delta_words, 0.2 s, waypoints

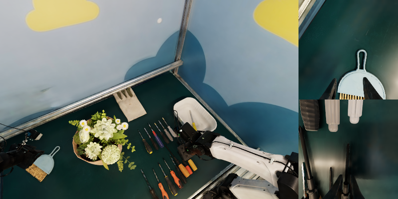R 187 740 200, -10 98 15, 87 1 49, 15. L -524 676 180, 7 86 50, 90 16 -40, 41. Camera 762, 1 82 58, 100 -1 0

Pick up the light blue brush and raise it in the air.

R right 5 up 22 near 3 tipnear 1 tipright 1 open 1 L right 17 down 15 near 12 tipnear 6 cw 4 tipright 3 close 1
